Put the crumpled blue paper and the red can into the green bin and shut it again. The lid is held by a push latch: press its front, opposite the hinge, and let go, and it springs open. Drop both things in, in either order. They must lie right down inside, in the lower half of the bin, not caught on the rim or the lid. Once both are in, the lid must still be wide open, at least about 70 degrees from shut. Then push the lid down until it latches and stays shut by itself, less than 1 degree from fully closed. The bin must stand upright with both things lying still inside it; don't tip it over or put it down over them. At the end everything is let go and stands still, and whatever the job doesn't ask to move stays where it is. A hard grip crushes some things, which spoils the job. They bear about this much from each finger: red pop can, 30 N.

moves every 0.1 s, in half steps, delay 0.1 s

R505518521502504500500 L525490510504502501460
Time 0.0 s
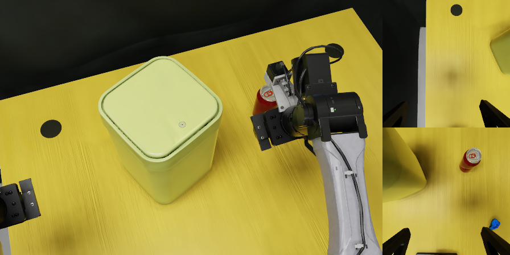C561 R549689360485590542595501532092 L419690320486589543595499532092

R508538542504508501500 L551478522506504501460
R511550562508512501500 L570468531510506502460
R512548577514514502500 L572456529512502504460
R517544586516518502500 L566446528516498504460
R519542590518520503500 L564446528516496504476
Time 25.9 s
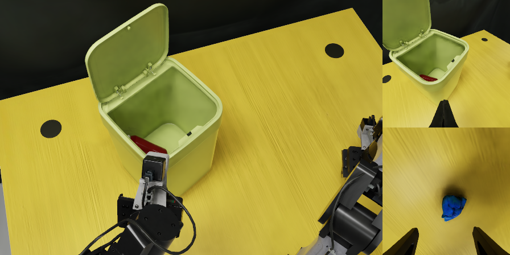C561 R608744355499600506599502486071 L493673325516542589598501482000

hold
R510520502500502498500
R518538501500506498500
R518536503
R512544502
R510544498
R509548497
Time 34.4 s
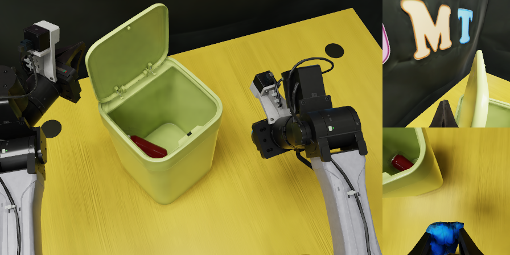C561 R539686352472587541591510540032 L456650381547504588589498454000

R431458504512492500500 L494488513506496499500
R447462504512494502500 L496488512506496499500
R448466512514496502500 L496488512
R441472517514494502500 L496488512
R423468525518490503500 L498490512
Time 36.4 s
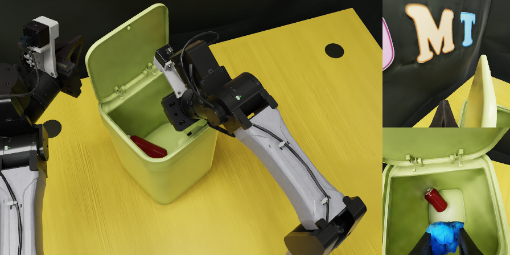C561 R496682368459579546579505561032 L455648383544501590590499456000

R464472523521492507500
R464472521519492507500
R464472521519492507500
R467474519519492505500
R471472516517492505531
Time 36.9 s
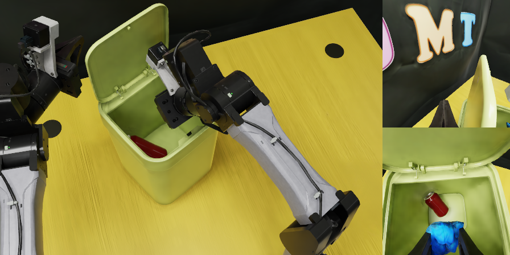C561 R492683371458578547578504563032 L455648383544501590590499456000

R476470512517492505531
R478470511517494507516
R480474509516494504500
R481474507516494504500
R481474507516494504500
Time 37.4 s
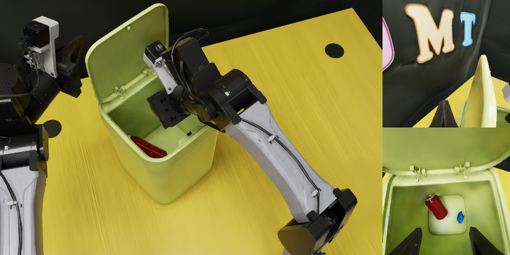C561 R491682371457577548577504563062 L455648383544501590590499456000

R485476508516496504500
R491480509512498504500
R497486506508500503500
R502492500
R502494498
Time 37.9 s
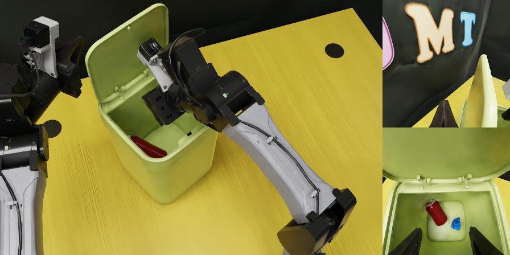C561 R489680373455573551576501565062 L455648383544502590590499456000

R503498496
R503498494
R503498494
R503498494
R503498494
R505498495
R505498495
R503500496
R502504498
R500508498
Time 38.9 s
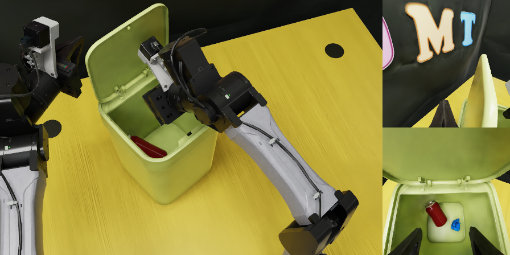C561 R489679373454572552576501565062 L455648383544502590590499456000

R500508500
R500508500
R500506500
R500506500
R500506500
R500506500
R500504500
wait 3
R530494501498508500500 L500498500500500500490
R559488501498516500500
R557488501498514500500
R577480500500520500500
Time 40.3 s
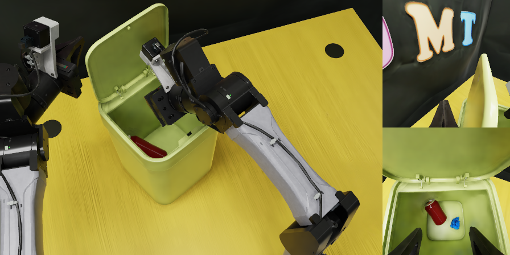C561 R491679372455573552577501564062 L455649383544502590590498456000

R587476501500524500500
R601478501498528500500
R607476502498530500500 L512500486493500503500
R605478500498530500500 L527502472489500506500
R604480498496530499500 L537500457484500510500
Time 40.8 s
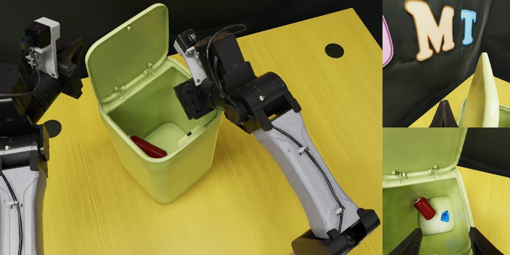C561 R507674373462572559584500554062 L456650383544505590590497456000

R573488497496522499500 L528486460492500511500
R574484495498522500500 L530484450490500513500
R580476496500524502500 L539488445486500514500
R598468497502528502500 L552496435479502517500
R600462495504528503500 L560504428475502520500
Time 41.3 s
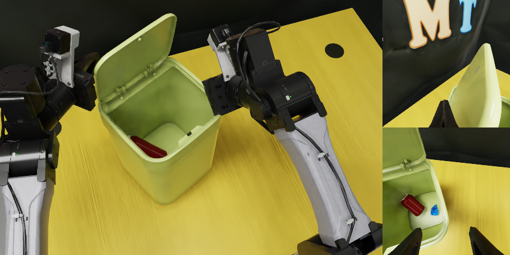C561 R522673374472574562591500541062 L463653377543518588590496457000

R592458492504526503500 L560514426470502522500
R568466490502518502500 L544518438473500518500
R542476490502510502500 L543532446469498517500
R518486491 L542542450467498519500
R507488491 L539536459471498518500
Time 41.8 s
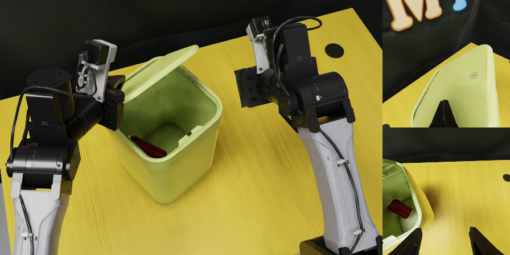C561 R536668375481573566596500527062 L476657366542538582589498455000

R507486493 L541546470471498518500
R507486493 L543562482469498517500
R507486495 L546572491467498517500
R505486495 L550580502470496514500
R503488494 L549578508476494512500
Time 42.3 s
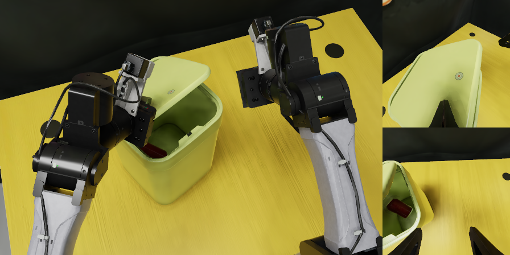C561 R536668374482573565596501526062 L487664359539556573588500453000

R501492496 L541564510483494507500
R500496498 L540570514485494506500
L541580521485494504500
L535580524488494502500
L526570526494496501500
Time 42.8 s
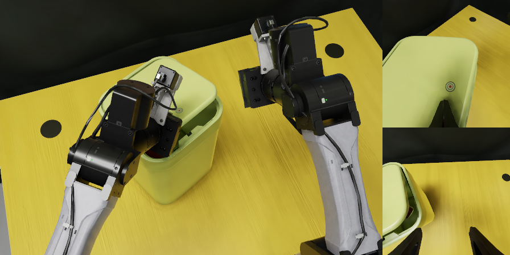C561 R537667373481572566596501527062 L496676358535565567588501453000

L512558526
L507552523
L504548517
L502542510505496497500
L501534506
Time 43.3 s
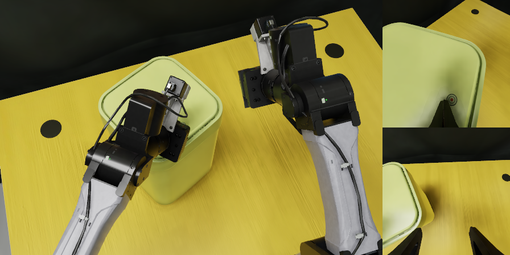C561 R537667373481572566596501527062 L499686360534566567589501454000

L501534506
L501534506492498501500
L499534504490498500500
L500504502490498502500
L500474500490500502500
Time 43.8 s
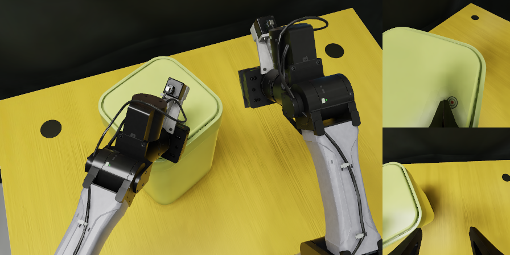C561 R537667373481572566596501527062 L499686361535563570589501455000

L500468500491500503500
L489450478496500501540
L480438458498500500540
L477422452502500498540
L479416454507500497521
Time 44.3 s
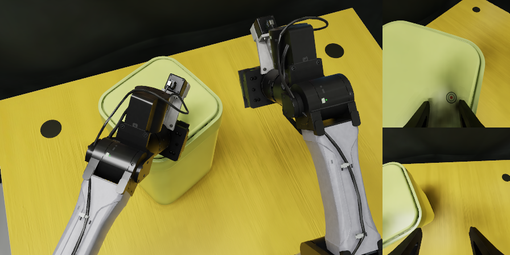C561 R537667373481572566596501527062 L498685359532569564589500455042

L479420452511500496514
L479422454511500494500
L480424458513500494500
L483428465513500494500
L486432470513502494500
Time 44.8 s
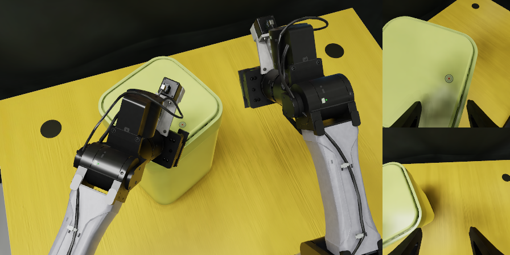C561 R537667373481572566596501527062 L495680353531571563589500455059

L486432472515502494500
L488430472515502492500
L488428470517502493500
L490430472517502493500
L491434478515502492500
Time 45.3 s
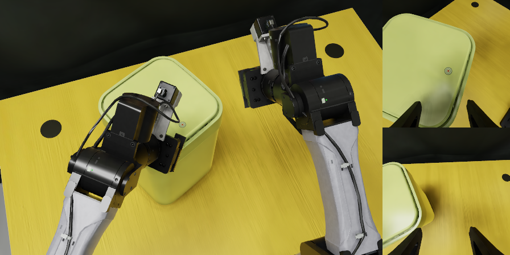C561 R537667373481572566596501527062 L494679350531572562590500455059

L493440483515502494500
L496444487515502494500
L496442489515502492500
L496442489515502492500
L496442489515502492500
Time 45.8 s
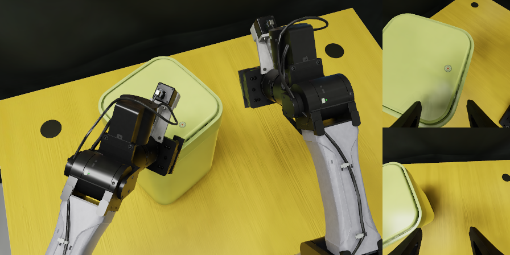C561 R537667373481572566596501527062 L494678349531572562590500455059

L498448490515502494500
L497462491511502496500
L498482498
hold
L501508506
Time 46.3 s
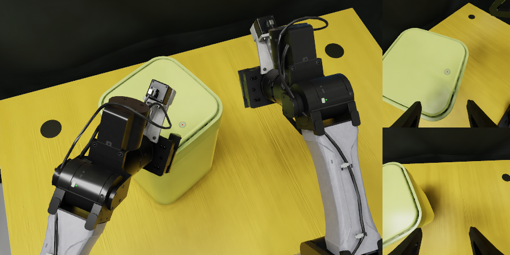C561 R537667374481572566596501527062 L493670347533566568590500455059

L501508506
L501508506
L501508504
L503508505
L503508505
L503508505
L503508505
L503508505
L503506505
L502504502
hold
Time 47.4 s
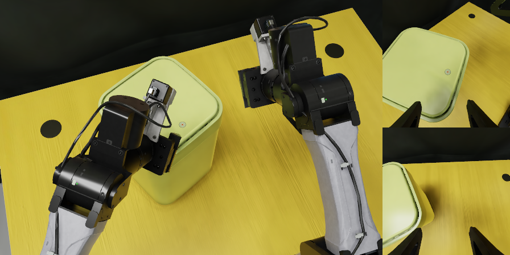C561 R537667374481572566596501527062 L493670347533566567589500455059

hold
hold
hold
hold
hold
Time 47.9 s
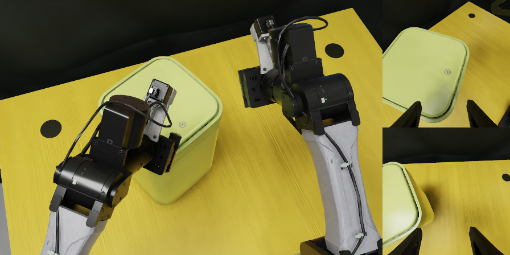C561 R537667374481572566596501527062 L493671347533566567589500455059

hold
hold
hold
hold
hold
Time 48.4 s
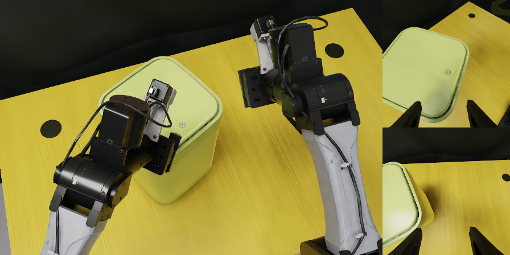C561 R537667374481572566596501527062 L493671347533566567589500455059

hold
hold
hold
hold
hold
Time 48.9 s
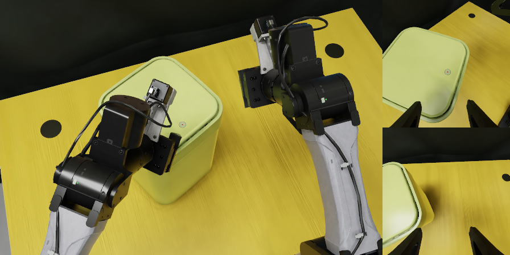C561 R537667374481572566596501527062 L493671347533566567589500455059

done
